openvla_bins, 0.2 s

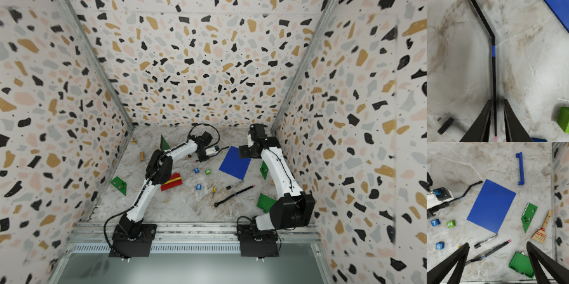R 195 68 811, -3 25 97, 100 1 3, 93. L -60 114 1021, 14 47 87, 36 80 -48, 21. Camera 872, 4 -64 -76

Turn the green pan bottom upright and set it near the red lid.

128 128 128 128 128 128 255 126 124 118 127 128 128 60
